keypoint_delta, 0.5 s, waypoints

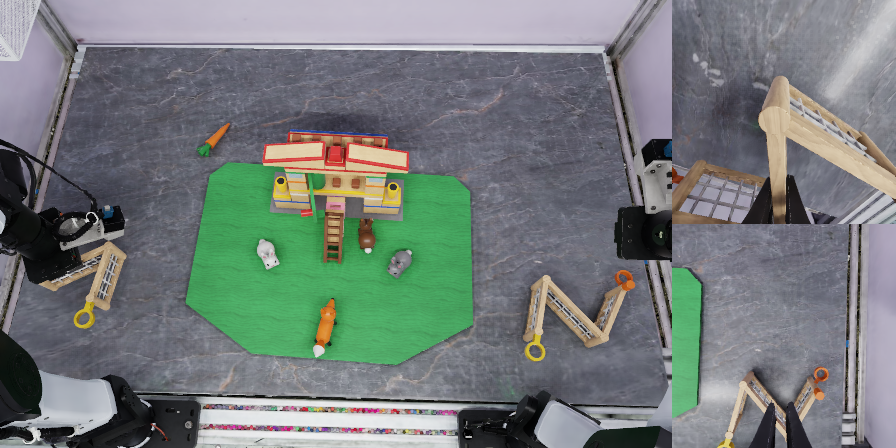R 389 665 258, 1 91 41, 100 0 -2, 9. L -437 775 252, 0 100 -1, 45 -1 -90, 8. Camera 863, -2 93 38, 100 2 0

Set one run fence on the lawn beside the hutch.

R500500500 L604462565505500522492500485
